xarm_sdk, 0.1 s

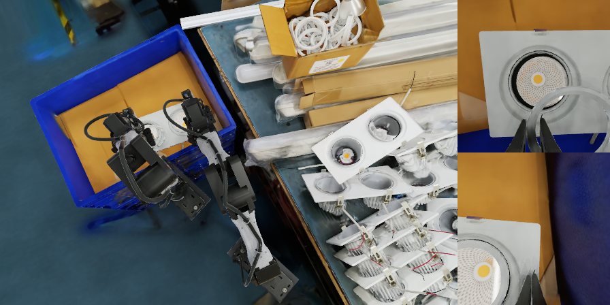R 258 341 -64, 36 50 -79, 90 -41 15, 0. L 45 409 -35, 16 25 -96, 88 -47 3, 13. Camera 53 4 1056, 15 13 -98, 67 -75 0
right.set_servo_cartesian([258.4, 341.1, -63.6, 169.3, -36.4, 71.8])
right.set_gripper_position(0)
left.set_servo_cartesian([45.5, 409.4, -34.8, 178.3, -17.0, 62.4])
left.set_gripper_position(117)

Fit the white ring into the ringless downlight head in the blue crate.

right.set_servo_cartesian([254.7, 334.7, -75.3, 169.5, -35.2, 72.0])
left.set_servo_cartesian([40.3, 437.1, -40.6, 180.8, -17.6, 61.2])
left.set_gripper_position(79)
